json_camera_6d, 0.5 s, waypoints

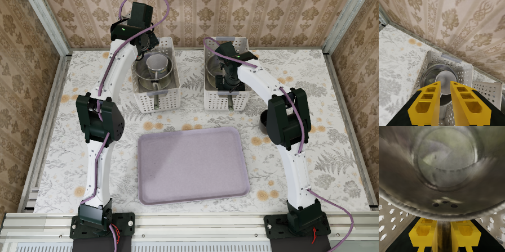R 142 -133 1098, -4 23 97, 100 -5 5, 11. L -163 -291 1012, -7 -22 97, 87 -49 -4, 16. Camera 956, 0 -48 -88
{"right": {"position": [0.142, -0.133, 1.098], "rotation": [-0.061, -0.973, 0.223, 0.997, -0.051, 0.052], "gripper": 0.011}, "left": {"position": [-0.163, -0.291, 1.012], "rotation": [-0.486, -0.844, -0.227, 0.871, -0.490, -0.043], "gripper": 0.016}}

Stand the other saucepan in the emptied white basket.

{"right": {"position": [0.144, -0.130, 1.099], "rotation": [-0.065, -0.971, 0.230, 0.997, -0.056, 0.045], "gripper": 0.034}, "left": {"position": [-0.163, -0.291, 1.013], "rotation": [-0.486, -0.844, -0.226, 0.871, -0.489, -0.044], "gripper": 0.016}}
